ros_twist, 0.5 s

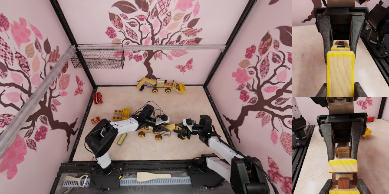R 202 -140 159, 20 96 -17, 98 -21 -2, 31. L 212 -87 154, -18 -91 -36, -98 19 1, 31. Camera -123 63 887, 63 -1 -77, -2 -100 0

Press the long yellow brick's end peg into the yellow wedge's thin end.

right_twist: {linear: {x: -0.001, y: 0.002, z: 0.000}, angular: {x: 0.00, y: 0.00, z: 0.00}}
right_gripper: {position: 0.018}
left_twist: {linear: {x: 0.000, y: 0.000, z: 0.000}, angular: {x: 0.00, y: 0.00, z: 0.00}}
left_gripper: {position: 0.018}
